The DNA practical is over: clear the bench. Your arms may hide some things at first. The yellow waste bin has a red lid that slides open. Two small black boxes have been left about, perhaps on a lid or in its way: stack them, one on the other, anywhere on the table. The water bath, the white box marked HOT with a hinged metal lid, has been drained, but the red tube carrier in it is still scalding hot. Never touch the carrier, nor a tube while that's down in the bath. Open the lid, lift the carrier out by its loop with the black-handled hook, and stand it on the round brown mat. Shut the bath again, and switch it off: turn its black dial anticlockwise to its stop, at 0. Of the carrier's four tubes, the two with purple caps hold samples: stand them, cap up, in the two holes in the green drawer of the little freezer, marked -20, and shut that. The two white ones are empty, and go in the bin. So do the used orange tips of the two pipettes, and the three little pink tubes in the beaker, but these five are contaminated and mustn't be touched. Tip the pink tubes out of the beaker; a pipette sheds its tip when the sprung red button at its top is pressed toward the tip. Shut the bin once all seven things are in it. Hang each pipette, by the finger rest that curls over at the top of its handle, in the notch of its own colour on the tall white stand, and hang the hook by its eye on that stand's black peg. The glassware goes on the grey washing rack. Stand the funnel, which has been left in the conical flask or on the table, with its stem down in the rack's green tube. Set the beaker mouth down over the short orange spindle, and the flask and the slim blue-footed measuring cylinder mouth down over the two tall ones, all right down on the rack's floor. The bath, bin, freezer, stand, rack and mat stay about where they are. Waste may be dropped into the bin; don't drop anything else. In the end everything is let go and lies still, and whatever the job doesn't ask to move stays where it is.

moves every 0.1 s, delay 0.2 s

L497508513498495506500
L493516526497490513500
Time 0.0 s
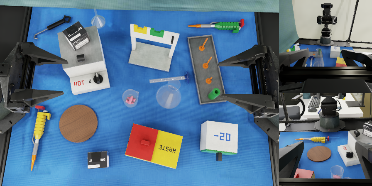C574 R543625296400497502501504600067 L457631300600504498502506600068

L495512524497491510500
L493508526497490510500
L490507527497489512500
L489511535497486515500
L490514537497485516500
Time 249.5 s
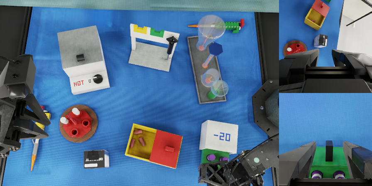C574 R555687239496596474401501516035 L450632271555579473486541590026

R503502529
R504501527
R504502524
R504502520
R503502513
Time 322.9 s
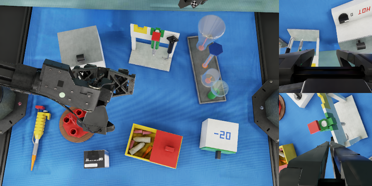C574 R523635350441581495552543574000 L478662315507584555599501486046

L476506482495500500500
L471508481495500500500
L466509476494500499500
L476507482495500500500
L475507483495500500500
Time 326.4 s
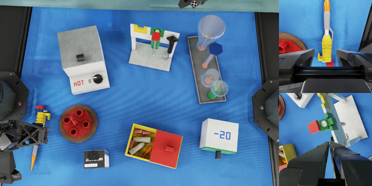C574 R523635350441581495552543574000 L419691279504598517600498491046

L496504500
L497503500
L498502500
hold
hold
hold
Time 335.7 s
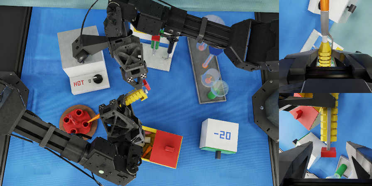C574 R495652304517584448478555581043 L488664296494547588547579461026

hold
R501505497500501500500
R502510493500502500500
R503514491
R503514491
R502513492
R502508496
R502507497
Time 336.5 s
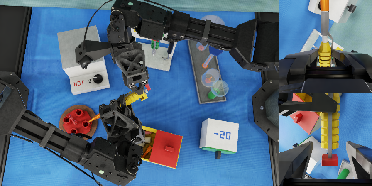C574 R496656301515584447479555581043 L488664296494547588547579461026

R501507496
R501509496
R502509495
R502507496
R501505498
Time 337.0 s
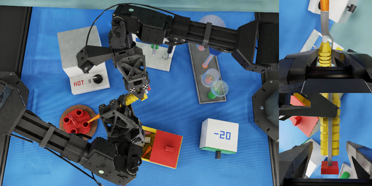C574 R497659299515584447479555581043 L488664296494547588547579461026

R500503499
hold
hold
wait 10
R500501499500500500460
R500501499500500500460
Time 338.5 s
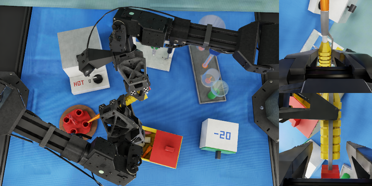C574 R497660298515584448479554581043 L488664296494547588547579461026

R500501500500500500470
R500501500500500500477
R500501500500500500477
R500500500500500500477
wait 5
L500500500500500500520
L500501501500499500520
L500500500500500500517
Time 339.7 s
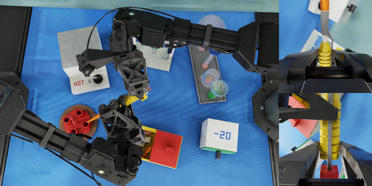C574 R497661298515584448479554581024 L488664296494547588547579461027

hold
hold
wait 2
L502494488
L503487476
L501483467497501497500
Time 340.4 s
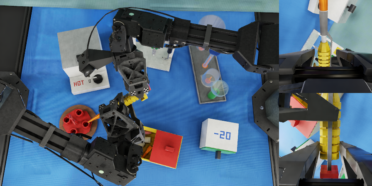C574 R497661298516584448479554581024 L488664296493547588548579461044

L498483461495504495500
L486482473491504493500
L475476488488502490500
L474479497489501490500
L471483501489501491500
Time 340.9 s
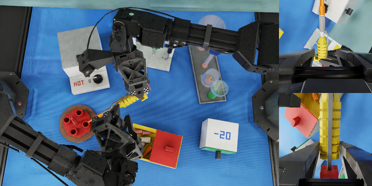C574 R497661298516584448479554581024 L486656286498554584552573455044

L467485501489502491500
L467485501489503491500
L467486501489503491500
L466487501489503490500
L468489501490503491500
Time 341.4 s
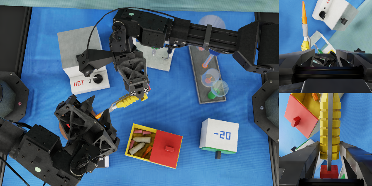C574 R497661298516584448479554581024 L472647289508567574561555443044

R504499497504496500490 L468490501490503491500
R507497494508491499490 L466491503489502491500
R509495492509489499490 L469492503490502491500
R510491492510488499490 L468493503490503491500
R510490494511487499490 L467493502490503491500
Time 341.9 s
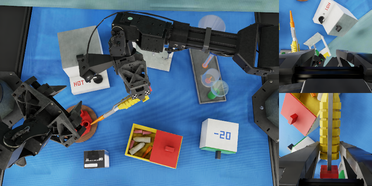C574 R498662297520586453475551583024 L457639293521576561567535434044

R509488496510488500490 L470495501491503492500
R509489496510488500490 L469495502491503492500
R509489496510488500490 L468495504490503492500
R508489497510489500490 L469495503491503492500
R509489496511487500490 L482500500495501496500
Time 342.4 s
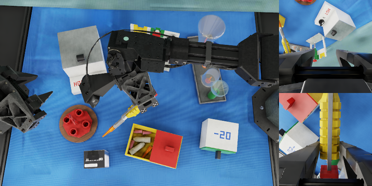C574 R502660293530590470462541583024 L442633297535581548569512428044

R510489497513485500490 L494505496
R511490498514483499490 L502506494
R511491498515483498490 L503506494
R511492499515483498490 L503506494
R511492500515483497490 L504506494
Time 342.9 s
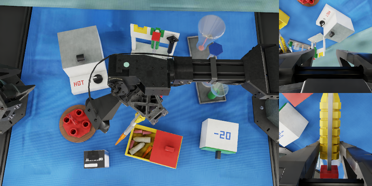C574 R506658290536593493444528578024 L435631299542581541568502427044

R509494502515483497490 L503505495
R507496503516484497490 L502503496
R505498503516486498490 L515499494497501503500
R503500504515489499490 L529496492494501505500
R501500505513490499490 L538492494492499504500
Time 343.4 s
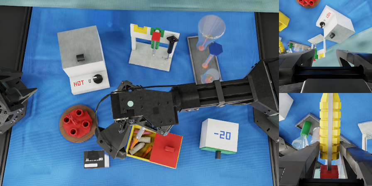C574 R509657288538590522426516565024 L436632297540582541568504426044

R500502504513491499490 L541490496491498504460
R499505503514491499490 L542490496491499504460
R499508501514492499490 L541490498491499504469
R500507501510494498490 L541489500490500503489
R500507503506498498490 L542488501489501502500
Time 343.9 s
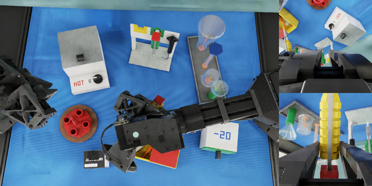C574 R510658287534584543417506555024 L452631294532589533567503426006

R500506505504500498490 L541487502489501501500
R501507506503500498490 L541488504488501501500
R501506506503500498490 L541489505488502502500
R500505506503501498490 L541489506488502501500
R500504504 L540493506488503502500
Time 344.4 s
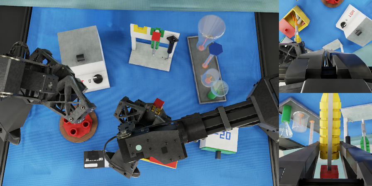C574 R510658286532581548414503552024 L470630293525595518565497424000

R501503503 L540496506488504503500
R500500503 L538498507488505503500
R500500502 L537501508488504502500
R500500502 L537503507487504501500
L536504506488504501500
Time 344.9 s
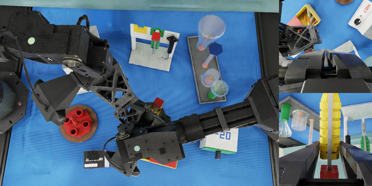C574 R510659287534580550415503552024 L488632294518598501560490421000

L534506506488504501500
L532506505488504500500
L528504504489503499500
L521499504492502498500
L514499501493503499500
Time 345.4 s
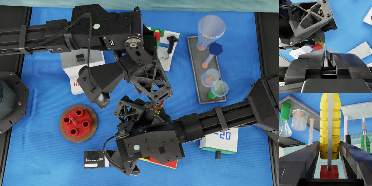C574 R510659287534580550415504552024 L504640295511598483556480419000

L509499499494503499500
L506498499494502499500
L505494500495502499500
L504493501496502499500
L504492501496501498500
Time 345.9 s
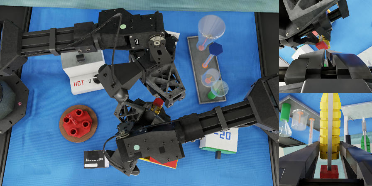C574 R510660287534580550415504552024 L510647294505596474554475419000

L503491501496501498500
L503490502497501498500
L503490502497501498500
L502488502498501497500
L501487502498500497500
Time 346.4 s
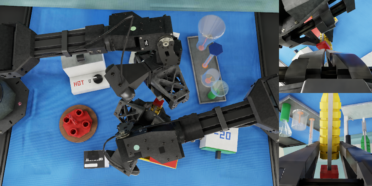C574 R510660287534580550415504552024 L511650293502595470552474419000

L500486502499500497500
L499485501499500497500
L499485502499500497500
L499485502499500496500
L499486501499500497500
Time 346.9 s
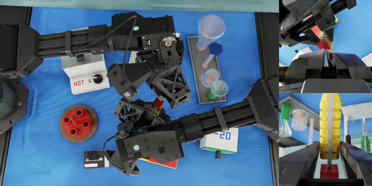C574 R510660287534580550415504552024 L512650293501595469552473419000

L499488501
L500490502
L500492502
L500496501
L500498501
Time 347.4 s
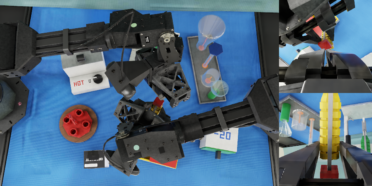C574 R510660287534580550415504552024 L512648293503595468552471419000

hold
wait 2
L499503498499501500500
L498506495498502500500
L497509494
L497512494
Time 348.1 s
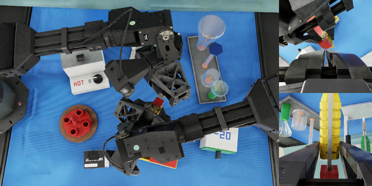C574 R510660287534580550415504552024 L512647293504595468551470419000

L496512493
L496511493
L496510493
L496510491
L496512490
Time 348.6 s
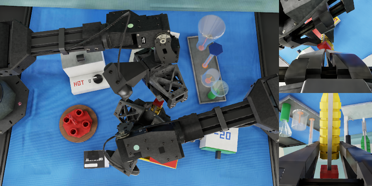C574 R510660287534580550415504552024 L511650293504594467551469420000

L496513489
L496512490
L497510491500502502500
L497507492
L497507493
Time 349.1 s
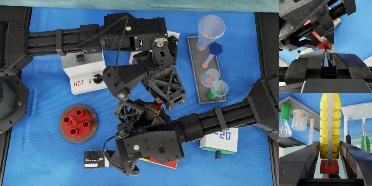C574 R510660287534580550415504552024 L511651292505594467551469420000

L497507493
L497507493
L498506494
L499504495
L499503495
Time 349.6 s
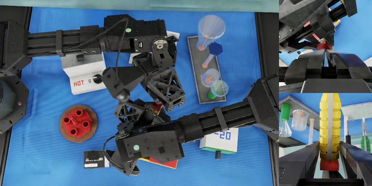C574 R510660287534580550415504552024 L510652291505594467551469420000

L499503496
L499503496
L499503496
L500502496
L499502497
L499502498
L499502498
L499502498
L499502498
L499502498
L499502498
L499502498
L499502498
L499502498
L499502498
L502492504
L505481510
L509473515
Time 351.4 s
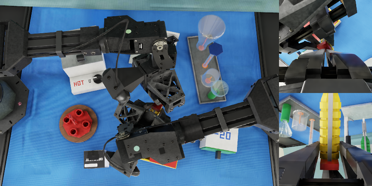C574 R510660287534580550415504552024 L510652291504594467550469419000

R499501498 L512469522
R499502495 L506468527501493497500
R500501494 L499467531501488496500
R500501494 L484473529502485499500
R500501494 L470474524504485501500
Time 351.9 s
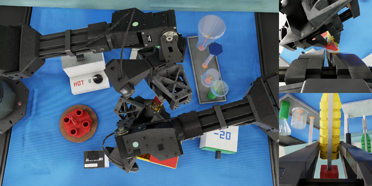C574 R510659289535579550416503553024 L512644291501594466549470418000

R500501496 L464480518504487503500
R500501496 L462485516504487503500
R500500497 L461487515503487503500
L460488514503487502500
L473491514503490500500
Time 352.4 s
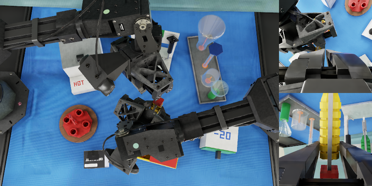C574 R510660288534580550415504553024 L498638295499596470563478425000

L473493513502490500500
L468495512502488501500
L462494511502487501500
L474495511502489500500
L474498510502489500500
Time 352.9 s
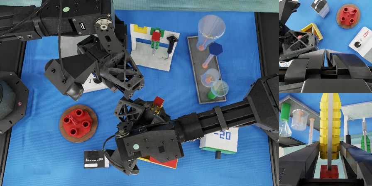C574 R510660288534580550415504553024 L482636295497596473572483433000

L469501509501488501500
L463500507501488501500
L475499509501491500500
R497494513503497500490 L475501508501490500500
R494486525507494500490 L470503508502488500500
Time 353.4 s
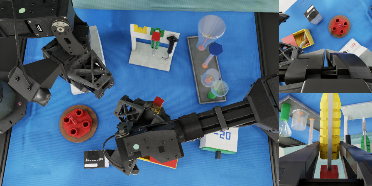C574 R510660288534580550415504553024 L467636294498597474580486441000

R493481534509493499490 L464504507502487500500
R495484529507496500490 L476503508501490499500
R493491532508497500490 L476505507501491499500
R490497536510496499490 L471506506501489499500
R489500542512495497490 L465507505501487499500
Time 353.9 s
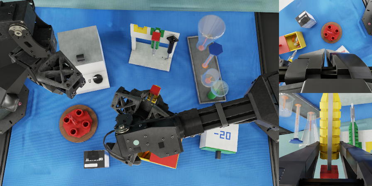C574 R508656296531574560411501545024 L453637294500597475585487450000

R493503533509497497490 L477505507500490500500
R493508535510497495490 L492504508500493500500
R492511539512495493490 L502503508500495501500
R491512544513494493490 L505502509500495500500
R490512548514494493490 L505502509500495500500
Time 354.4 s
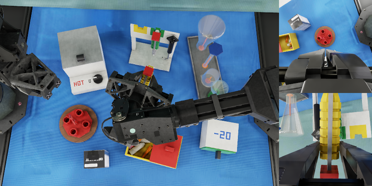C574 R503654308526565571408496538024 L441638293503597475589487456000

R490510548514494493490 L505501509500495500500
R490509544513494493490 L504501507500496501500
R493509533509496494490 L503501504
R497509529508497494490 L503500502
R500509526507497494490 L502499501
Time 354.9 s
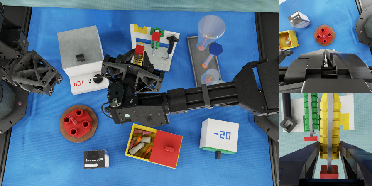C574 R499655325522550584404496528024 L442639294503597475591487460000

R501510525507497494490 L501499501
R502509523506498495490 L501498501
R502508519505499495490 L501498501
R502507517505499495490
R502508516505499496490
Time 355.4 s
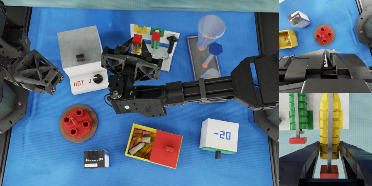C574 R498656334520542588403497524024 L442639295503597475591487460000

R502509515504499496490
R502509516504500496490
R503509515504500496490
R503508512503500496490
R503508509502500497490
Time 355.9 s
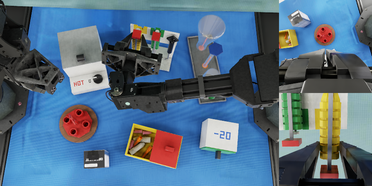C574 R498657338519537591402499521024 L442639295503597476591487460000

R503507506501500497490
R503507506501500497490
R503506506
R502506506
R502505504
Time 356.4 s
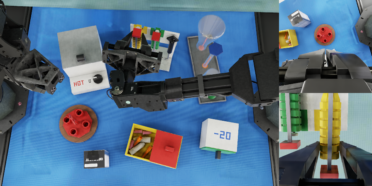C574 R498657339519536591402499521024 L442639295503597476591487460000

R502504504
R501503501
hold
hold
hold
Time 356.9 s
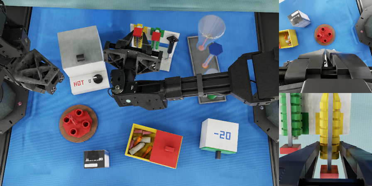C574 R499658340520535591402501521024 L442639295503597476591487460000

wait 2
R501500504
R502501508
R502501511
R502500511
R501500509
R500501504
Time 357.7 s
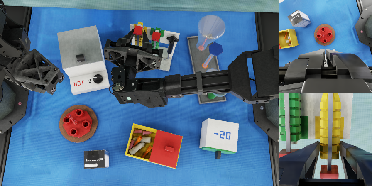C574 R499660343520535591402502521024 L442639295503597476591487460000

R500503501
R500505499
R500507499
R500505499
R500502499
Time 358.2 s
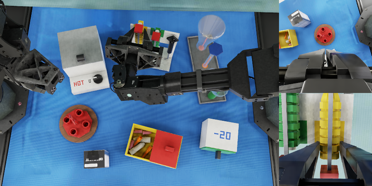C574 R500661344520535591402501521024 L442639295503597476591487460000

hold
hold
R500503500
R500505500
R499507500501500500490
R499507500
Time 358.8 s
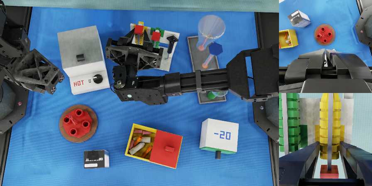C574 R500663344520535591402501521024 L442639295503597476591487460000

R500505500
R500502500
hold
hold
R500501500500500500514
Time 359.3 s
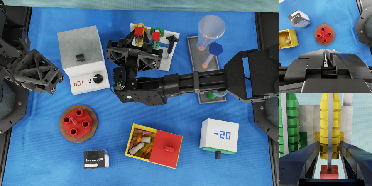C574 R500664344520534592402501521024 L442639295503597476591487460000

R500501500500500500513
R500501500500500500511
hold
hold
hold
hold
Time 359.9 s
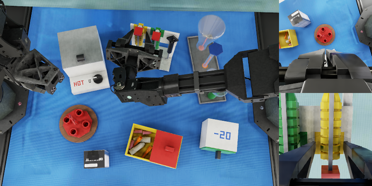C574 R500665344520534592402501521035 L442639295503597476591487460000

R498496488
R496492477
R494489466497500501500
R493488457494498502500
R499493454490498503500
R505494454487499504500
R509492457486499505500
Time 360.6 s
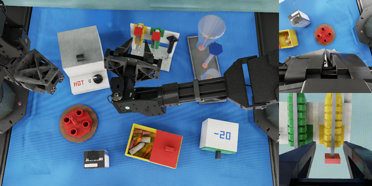C574 R499663335521537590403502522035 L442639295503597476591487460000

R513493458486500505472
R517498458486500505472
R519499457486501504483
R513498470490500503500
R513498469490500503500
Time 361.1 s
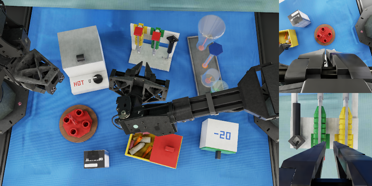C574 R503665318520554582403502523007 L442639295503597476591487460000

R515499466488500504500
R517499459486500505500
R512498467489499504500
R513499467489499504500
R516501465487500504500
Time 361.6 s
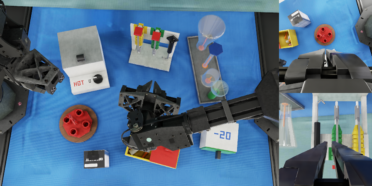C574 R509666304518567572403501523005 L442639295503597476591487460000

R518502460486500504500
R513500468489499503500
R513500467489499503500
R516501464487500504500
R519502459485500504500
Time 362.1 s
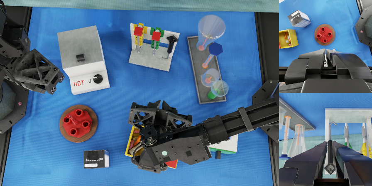C574 R515668291516578561403501524005 L442639295503597475591487460000

R513500467489499503500
R514499467489499503500
R517500464488500504500
R519500459486500504500
R515499467489499503500
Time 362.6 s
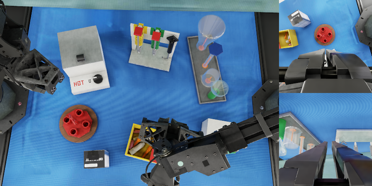C574 R521670279513587548403501525005 L442639295503597475591487460000

R514504468488499503500
R516509466485500503500
R515509468486500503500
R510516477490500501500
R505522486492500501500
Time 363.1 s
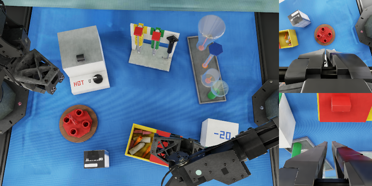C574 R527673267509594533403500526005 L442639295503597475591487460000

R503527492495500500500
R502531495497500500500
R494523498
R485512500
R479505503
